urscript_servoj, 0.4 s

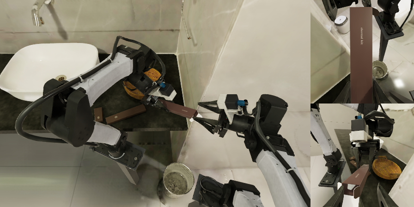R joints 11 52 30 -6 -77 -32, 168 -27 243, 0 99 -10, 100 1 10, 50. L joints -4 70 56 -74 54 101, 181 82 194, -2 -80 -60, -96 18 -20, 32. Camera -146 -15 705, 51 24 -83, 41 -91 0
servoj([0.1932, 0.9105, 0.5309, -0.0964, -1.3465, -0.5526]) # right
rq_move(116) # right
servoj([-0.0692, 1.2192, 0.9814, -1.2918, 0.9365, 1.7711]) # left
rq_move(167) # left

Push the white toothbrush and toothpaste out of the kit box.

servoj([0.1854, 0.9086, 0.5316, -0.0775, -1.3437, -0.5533]) # right
rq_move(117) # right
servoj([-0.0629, 1.2161, 0.9795, -1.2856, 0.9456, 1.7772]) # left
rq_move(210) # left
